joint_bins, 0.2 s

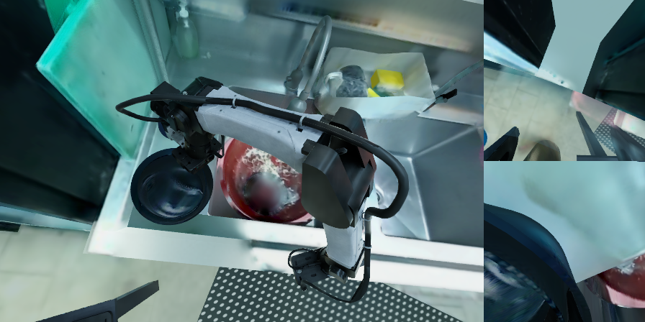R joints 40 125 101 -68 -7 8, 308 -28 390, -9 10 -99, 52 -84 -13, 6. L joints 41 90 111 -88 19 36, 276 479 637, 49 1 -87, 2 -100 0, 92. Camera 93 -23 939, 34 -21 -92, -25 -96 12

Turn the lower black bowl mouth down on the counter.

128 127 132 124 128 128 0 128 128 128 128 128 128 255
